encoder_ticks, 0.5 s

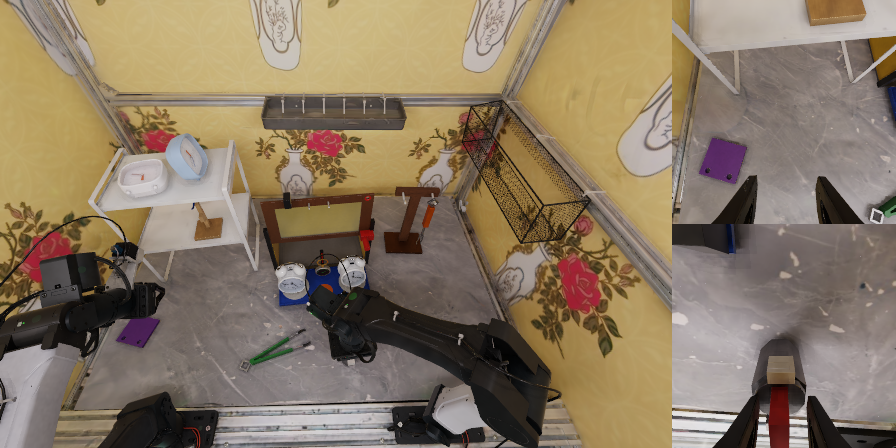R joints 53 86 57 -62 0 45, 147 -109 70, 1 -1 -100, 15 -99 1, 33. L joints 15 51 57 -58 9 11, 236 345 215, 62 0 -78, 2 -100 1, 44. Camera -63 -63 801, 65 -2 -76, -2 -100 1
2655,3031,2702,1348,2049,2563,33,2215,2633,2696,1384,2149,2176,44

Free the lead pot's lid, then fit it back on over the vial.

2845,2870,2559,1518,2395,2745,34,2215,2633,2696,1384,2149,2176,44
